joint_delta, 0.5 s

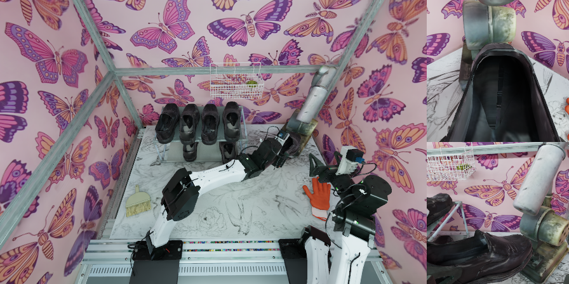R joints -30 25 41 -18 -35 0, 233 -326 351, 99 10 -4, 9 -99 -3, 92. L joints -61 119 102 -6 -15 -6, 339 -217 256, 65 -66 -37, -71 -71 1, 68. Camera -127 65 868, 64 0 -77, -1 -100 -1

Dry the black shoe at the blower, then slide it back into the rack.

R500500500500500500501 L500496500496501500459
